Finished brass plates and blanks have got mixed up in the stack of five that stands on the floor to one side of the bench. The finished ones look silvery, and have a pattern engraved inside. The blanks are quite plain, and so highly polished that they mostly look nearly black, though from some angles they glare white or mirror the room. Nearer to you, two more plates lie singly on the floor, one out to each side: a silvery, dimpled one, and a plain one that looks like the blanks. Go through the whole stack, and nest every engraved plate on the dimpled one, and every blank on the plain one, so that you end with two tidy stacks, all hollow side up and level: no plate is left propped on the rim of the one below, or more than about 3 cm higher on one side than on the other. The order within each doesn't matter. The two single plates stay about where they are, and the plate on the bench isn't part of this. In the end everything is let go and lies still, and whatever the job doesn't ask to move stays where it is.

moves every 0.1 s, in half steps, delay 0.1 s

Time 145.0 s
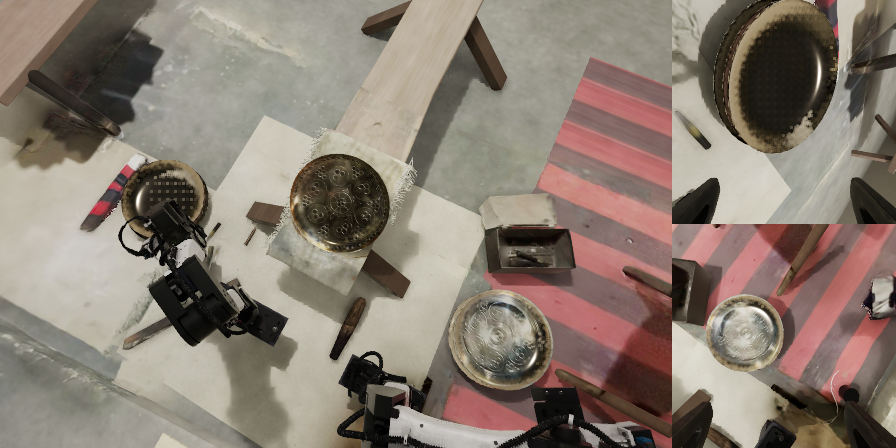C575 R598689211548588506511501401094 L388759327457574552452433556093

L525532470481500485500
L523530470482500487500
L523530470482500487500
L523530470482500487500
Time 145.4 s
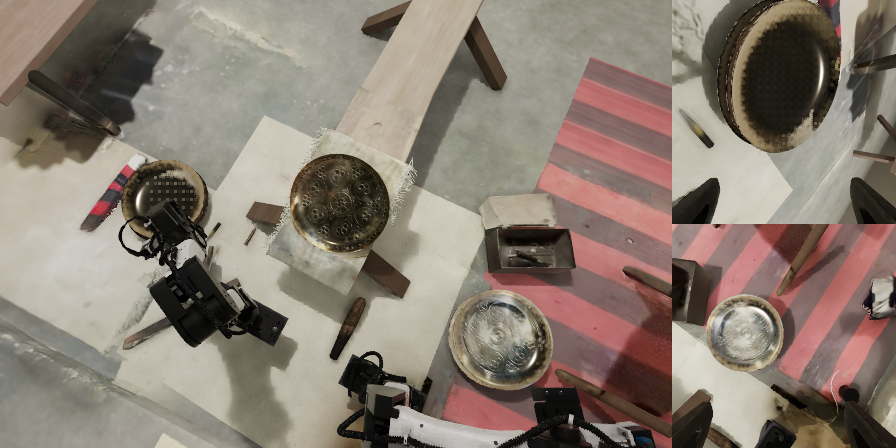C575 R598689211548588506511501401094 L389759326458575552451433556093

L523530470483500488500
L521530471483500488500
L521530471483500488500
L521530471483500488500
L521530471483500488500
L521530471483500488500
L522528473483500488500
L520524477486500489500
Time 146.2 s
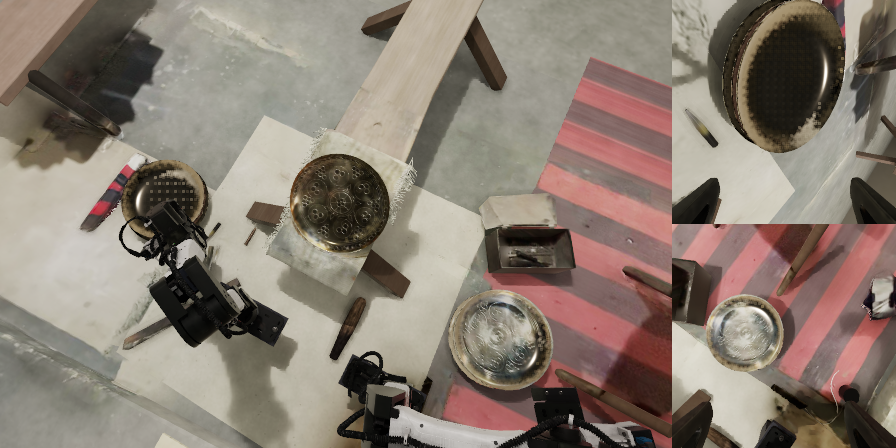C575 R598689211548588506511501401094 L389760326459576551450435557093

L515518481489500492500
L510514484492498493500
L509512487493498495500
L509512487493498495500
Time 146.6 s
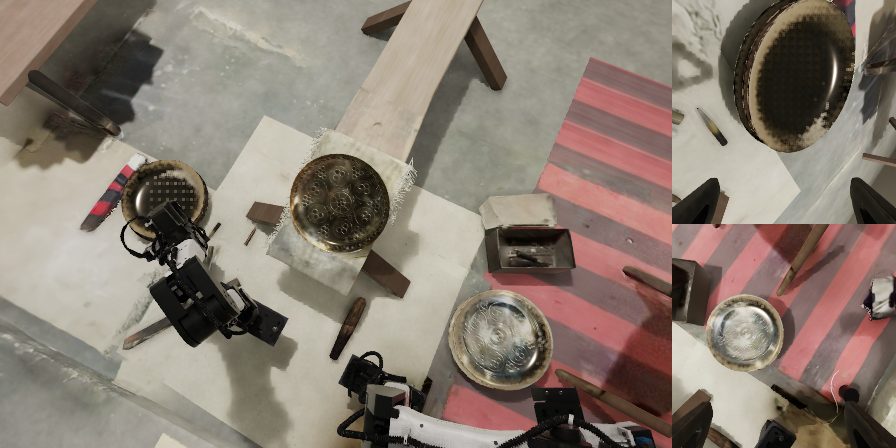C575 R598689211548588506511501401094 L390761324461578548449438559093

L509512487493498495500
L509512487493498495500
L509512487493498495500
L507510487493498495500
L506510490494498496500
L503506492
L502504495
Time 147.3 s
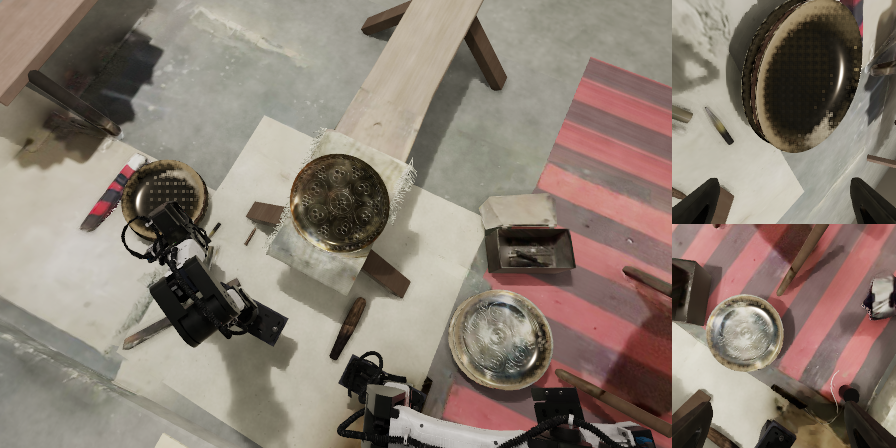C575 R598689211548588506511501401094 L391762323462580547448440560093

L502502495
L500502496
L500502496
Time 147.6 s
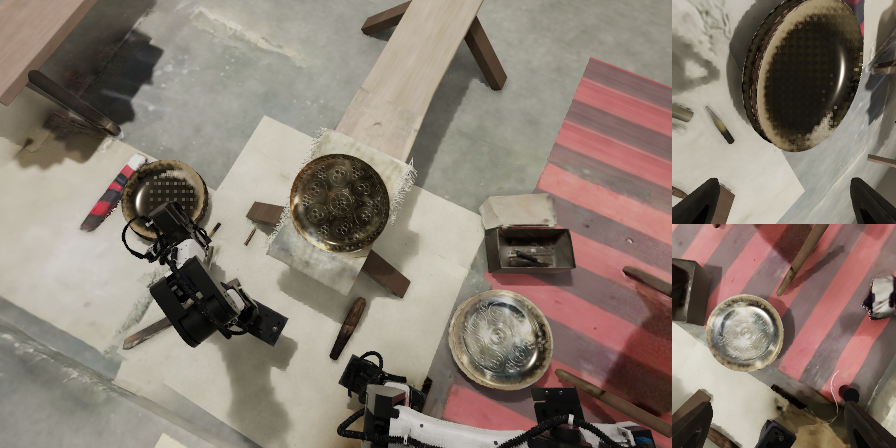C575 R598689211548588506511501401094 L392762323462580547448440561093

done
